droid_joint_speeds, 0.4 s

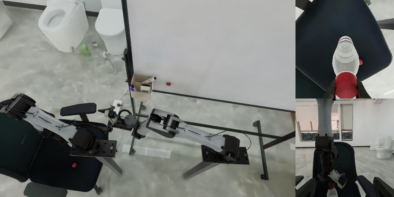R joints 73 180 110 81 -11 3, 167 332 910, 11 97 20, 99 -10 -1, 92. L joints 70 154 56 7 4 111, 104 564 689, 6 -5 -100, -65 -76 0, 30. Camera -195 46 1799, 49 2 -87, 5 -100 0

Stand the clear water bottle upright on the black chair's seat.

[0.00, 0.00, 0.00, 0.00, 0.00, 0.00, 0.00, 0.00, 0.00, 0.00, 0.00, 0.00, 0.00, 0.72]
